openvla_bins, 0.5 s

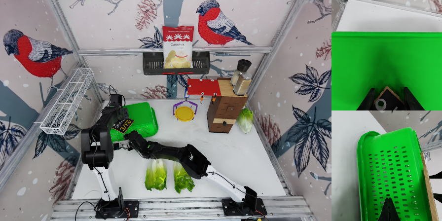R -254 165 962, -70 -22 69, 2 -96 -28, 0. L -286 33 996, -13 11 99, 97 -19 15, 40. Camera 884, -1 -66 -75

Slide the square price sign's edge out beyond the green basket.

128 128 128 128 128 128 0 126 117 114 125 128 128 110
